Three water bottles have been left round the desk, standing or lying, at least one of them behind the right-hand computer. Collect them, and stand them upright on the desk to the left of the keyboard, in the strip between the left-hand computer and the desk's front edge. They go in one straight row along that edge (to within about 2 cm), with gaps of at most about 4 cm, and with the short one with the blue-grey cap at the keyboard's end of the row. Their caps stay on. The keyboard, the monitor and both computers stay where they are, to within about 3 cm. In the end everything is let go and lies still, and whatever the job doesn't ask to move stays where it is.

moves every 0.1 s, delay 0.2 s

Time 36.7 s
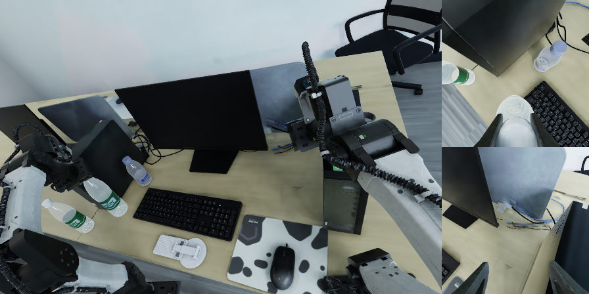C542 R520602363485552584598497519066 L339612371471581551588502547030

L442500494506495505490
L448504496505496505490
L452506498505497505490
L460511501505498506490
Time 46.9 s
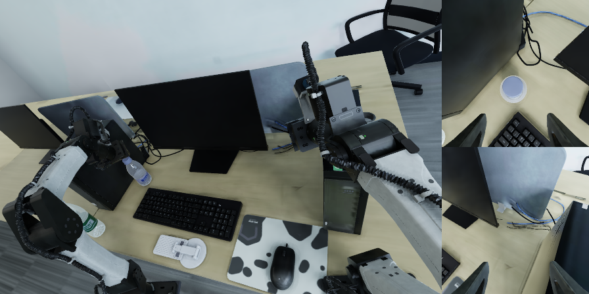C542 R520602363485552584598497519066 L353626405478578559594501534065

L500505502
L500505502
L499505501
L499505501
L499505501
L499504502
L499504502
L499504501
L499504501
L496525508497502500507
L493546514495504500507
L491551520495504500500
L489544522497504500500
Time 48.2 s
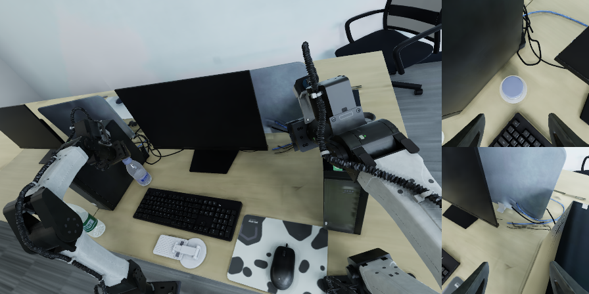C542 R520602363485552584598497519067 L353628405478578558594501534070

L490521524502504501500
L491507524505504502500
L494503521505504501500
L496503519504504501500
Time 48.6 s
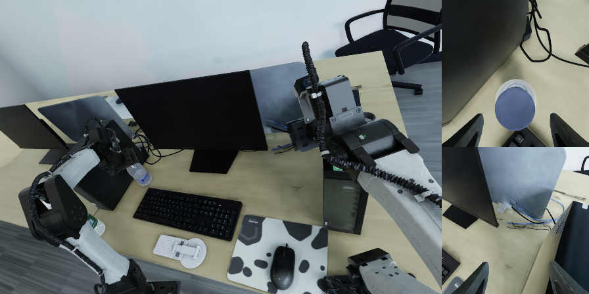C542 R520602363485552584598497519067 L350642410477581554594504534071

L497500514503503500500
L498497511503503500500
L498490507503501500500
L498483504503499500500
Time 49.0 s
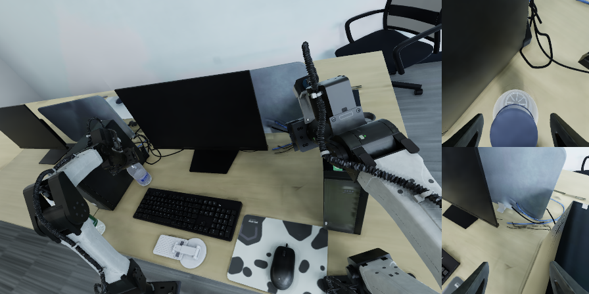C542 R520602363485552584598497519067 L349644413477580556594504534071

L498484504503499500500
L498484504503500499500
L499485504
L499486503
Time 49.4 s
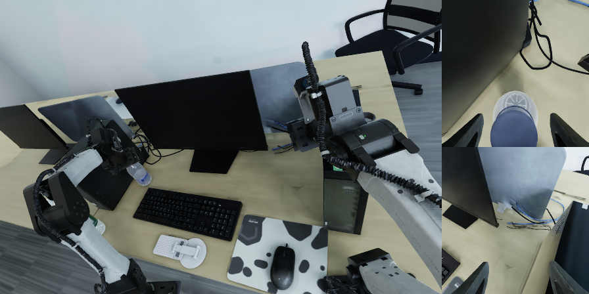C542 R520602363485552584598497519067 L349644414477579556594503534071

L499486503
L499487503
L499486503
L499487503
L499487503
L499486503
L499487503
L499487503
L499487503
L499486503
L499487503
L499489502
L500492500
L500493500
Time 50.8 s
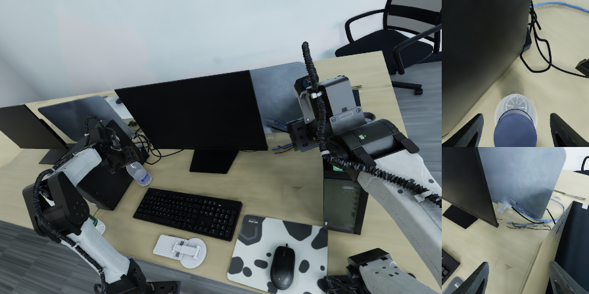C542 R520602363485552584598497519067 L348642415476578558594503534071

L500492500
L500492500
L501492500
L501493500
L501492500
L501492500
L501492500
L501493500
L501492500
L501493500
L501494500
L501494500
L501494500
